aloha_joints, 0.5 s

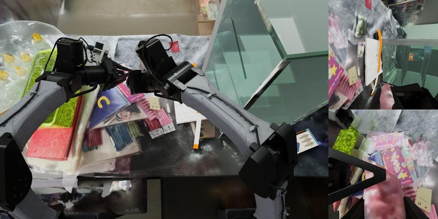R joints 39 121 111 -38 -9 30, 425 71 184, 40 53 -74, 31 -84 -44, 52. L joints -11 110 82 -14 50 -49, 459 98 185, 32 -84 -45, 7 -45 89, 11. Camera 74 -8 773, 40 -1 -92, -3 -100 0
[-0.184, 1.924, 1.434, -0.252, 0.878, -0.857, 0.12, 0.683, 2.118, 1.944, -0.666, -0.155, 0.518, 0.57]

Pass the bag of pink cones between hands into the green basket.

[-0.184, 1.924, 1.435, -0.250, 0.878, -0.858, 0.00, 0.684, 2.111, 1.938, -0.673, -0.145, 0.514, 0.75]
